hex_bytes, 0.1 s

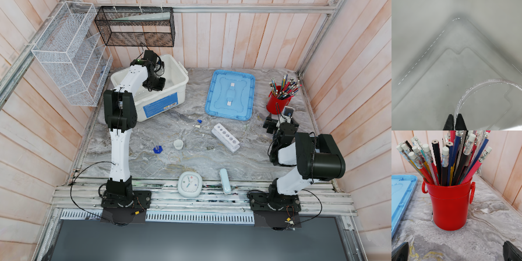R 379 779 538, 31 21 93, 95 -2 -31, 92. L -205 804 747, 11 92 37, 96 1 -29, 3. Camera 880, -1 86 52, 100 1 0

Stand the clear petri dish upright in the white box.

8008008008008008000008048078637FF82C805FFF
